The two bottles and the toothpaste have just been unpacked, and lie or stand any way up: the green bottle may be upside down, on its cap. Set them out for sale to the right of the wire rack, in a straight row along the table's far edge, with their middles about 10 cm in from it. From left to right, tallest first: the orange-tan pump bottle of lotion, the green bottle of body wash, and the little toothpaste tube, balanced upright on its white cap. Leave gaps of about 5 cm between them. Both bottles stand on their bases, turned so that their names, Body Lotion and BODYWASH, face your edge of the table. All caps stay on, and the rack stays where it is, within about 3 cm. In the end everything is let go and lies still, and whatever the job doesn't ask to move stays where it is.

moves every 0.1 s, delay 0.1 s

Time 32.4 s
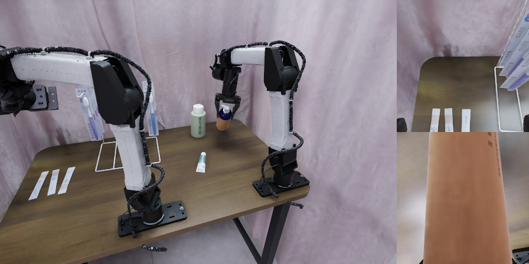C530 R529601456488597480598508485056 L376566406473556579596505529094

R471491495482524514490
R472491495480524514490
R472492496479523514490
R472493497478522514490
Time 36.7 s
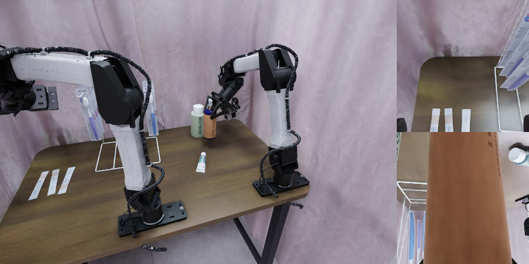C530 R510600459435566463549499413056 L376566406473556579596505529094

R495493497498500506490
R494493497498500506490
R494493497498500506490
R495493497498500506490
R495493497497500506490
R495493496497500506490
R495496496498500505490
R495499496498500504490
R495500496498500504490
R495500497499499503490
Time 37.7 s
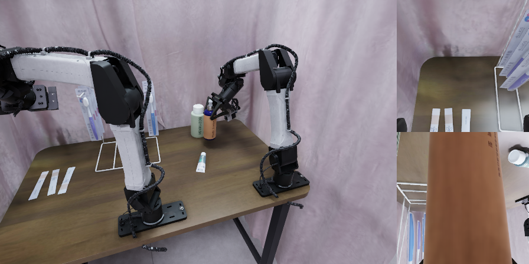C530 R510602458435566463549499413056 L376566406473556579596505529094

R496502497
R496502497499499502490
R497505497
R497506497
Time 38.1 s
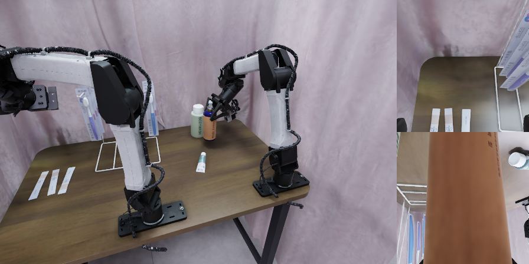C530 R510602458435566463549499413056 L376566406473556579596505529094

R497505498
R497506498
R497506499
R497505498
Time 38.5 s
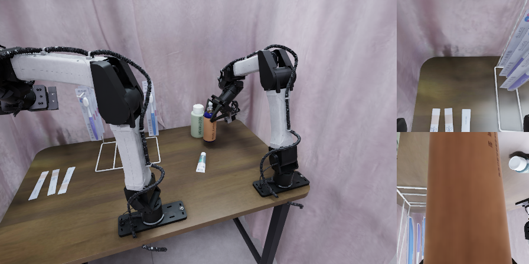C530 R510604458435566463549499413056 L376566406473556579596505529094

R497506498
R497507498
R497506498
R497507498
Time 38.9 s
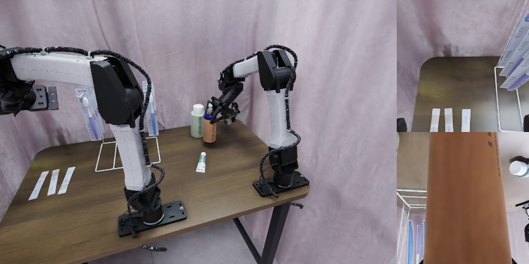C530 R510606458435566463549499413056 L376566406473556579596505529094

R497507498
R497505498
R497506498
R497507498
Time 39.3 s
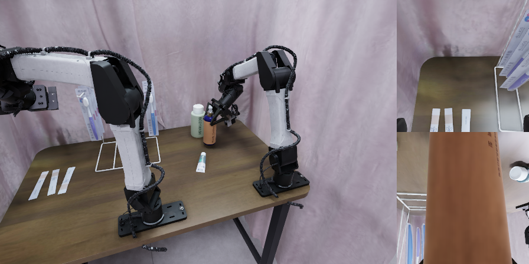C530 R510608458435566463549499413056 L376566406473556579596505529094

R497506498
R497507498
R497507498
R497505498
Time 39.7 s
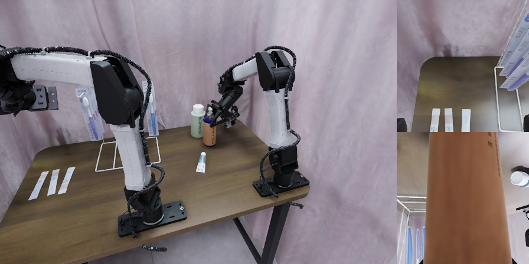C530 R510610458435566463549499413056 L376566406473556579596505529094

R497507497
R497510497
R497510497
R500500500500500500490
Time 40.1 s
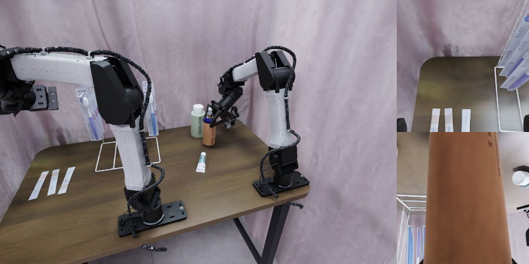C530 R510610458434565463549500413056 L376566406473556579596505529094

hold
hold
hold
R499500499500500500530
R499500499500500500530
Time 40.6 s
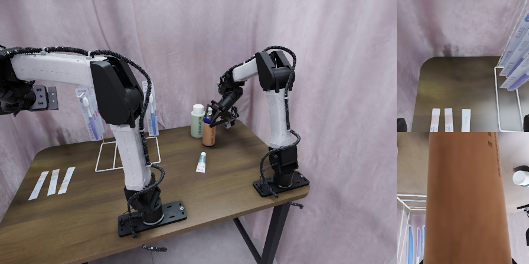C530 R510610458434565463549500413057 L376566406473556579596505529094

R500500500500500500525
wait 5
R507496504501503501500
R514491508502505501500
R524485513505509502500
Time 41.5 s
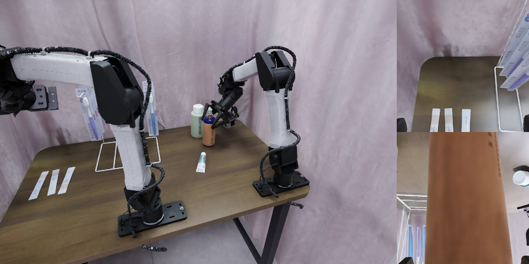C530 R510610459433565464548500412084 L376566406473556579596505529094

R532478517507512502500
R524479510506509502500
R521475508511506500500
R521475505513504498500
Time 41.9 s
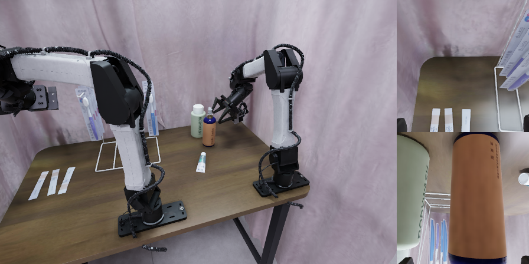C530 R519606465428565475537505407084 L376566406473556579596505529094

R516475499518499494500
R511477494521495491500
R505481490522490488500
R502484489522488486500
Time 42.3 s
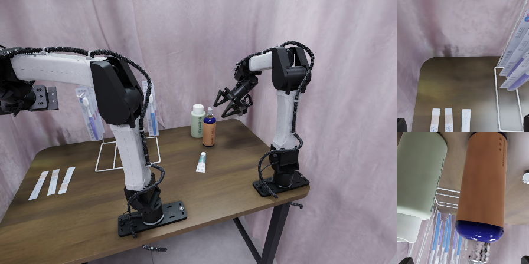C530 R522598465430570486537518409084 L376566406473556579596505529094

R501485490523488485500
R502483492525488485500
R503481493526489485500
R503481495527489486500
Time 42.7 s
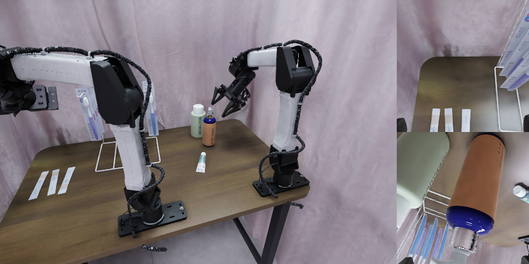C530 R521595461441580492551529419084 L376566406473556579596505529094

R503483496527489486500
R503485497528489486500
R502488498528489486500
R501491498528490486500
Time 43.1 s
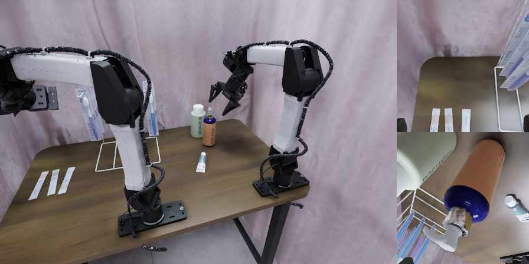C530 R520591457451587502564537433084 L376566406473556579596505529094

R500495499529491486500
R500497500529491486500
R499498502531492487500
R498497504532492488500
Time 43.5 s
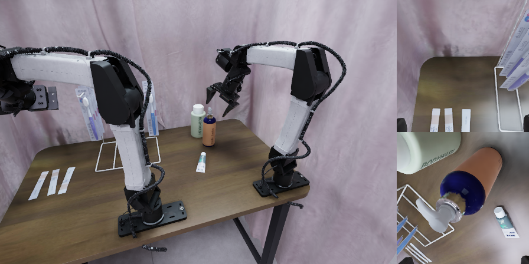C530 R518591452461591514577540450084 L376566406473556579596505529094

R498498505532493488500
R497497507533494489500
R496499509534494490500
R496500510534495490500
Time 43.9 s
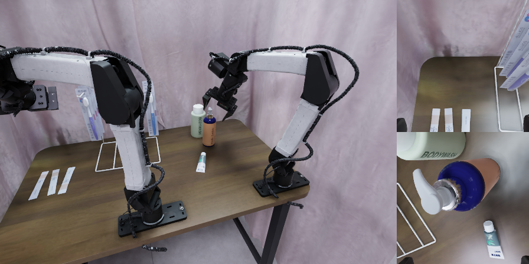C530 R516594447470591530587539469084 L376566406473556579596505529094

R496501513535496491500
R496501514535496492500
R496502515535497493500
R495500515536497494500
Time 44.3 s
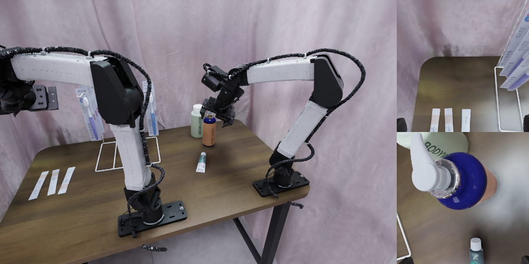C530 R516601445478585547594532488084 L376566406473556579596505529094

R495498515536497495500
R495497514536498496500
R496488516529500500500
R495486515529500501500
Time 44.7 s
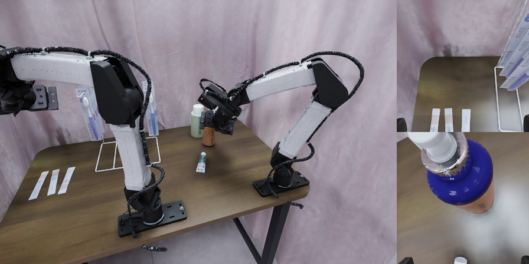C530 R515609444481574564598522503084 L376566406473556579596505529094

R496485514529499501500
R497487510526499501500
R498485510527498501500
R497481511528498502500
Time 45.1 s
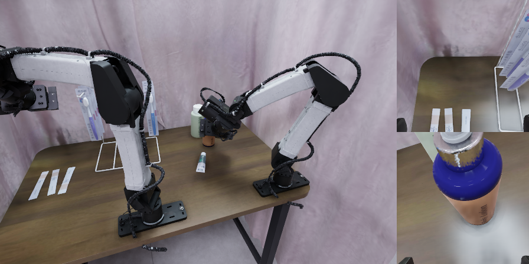C530 R515612444480563575598516513084 L376566406473556579596505529094

R498481510525498502500
R498477510524498503500
R498474511524497504500
R500473510523496504500
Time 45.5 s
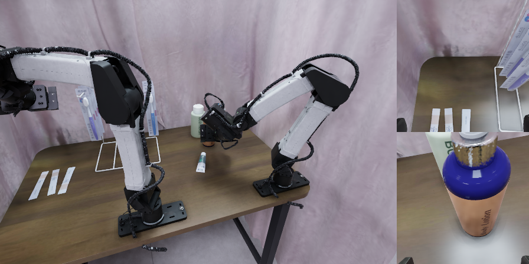C530 R514613445477551583597509522084 L376566406473556579596505529094

R500471511522496504500
R499468511519497506500
R499468511517499506500
R500471509514501506500
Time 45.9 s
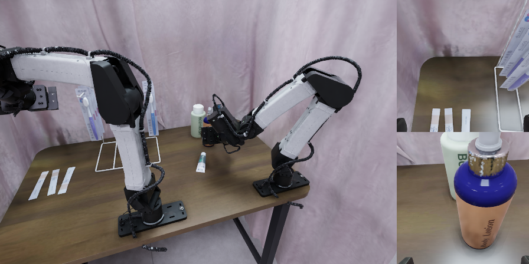C530 R514611446470540587595503532084 L376566406473556579596505529094

R502476509511503506500
R504479508508504506500
R505482507507505506500
R506483506506505506500
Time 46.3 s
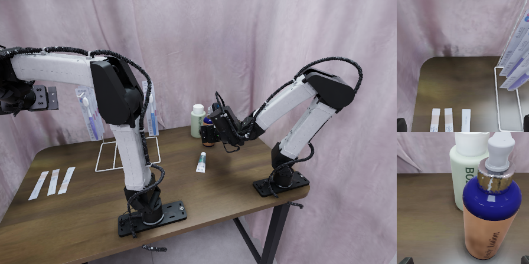C530 R513609447467535588594502535084 L376566406473556579596505529094

R506484506506505506500
R506484506506505506500
R506484506506505506500
R506485506506505506500
R506485506506505506500
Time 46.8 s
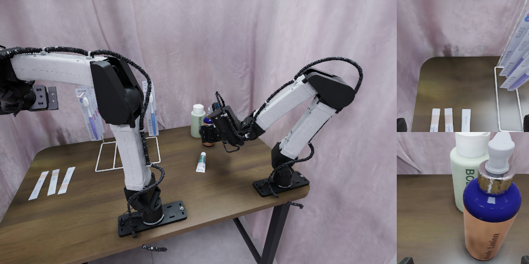C530 R513609447467535588594502535084 L376566406473556579596505529094

R506485506506505506500
R506485506505505506500
R506485506505505506500
R506485506505505506500
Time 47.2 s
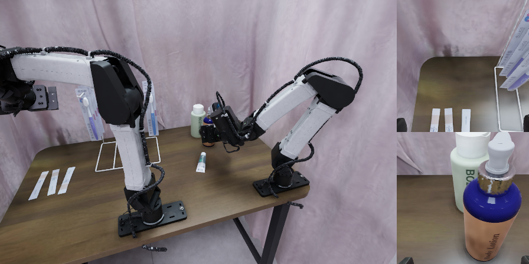C530 R513609447466534588594502535084 L376566406473556579596505529094

R506485506505505506500
R506485506505505506500
R506485506505505506500
R506487505505505505500
R504490504504504503500
R502495503502503501500
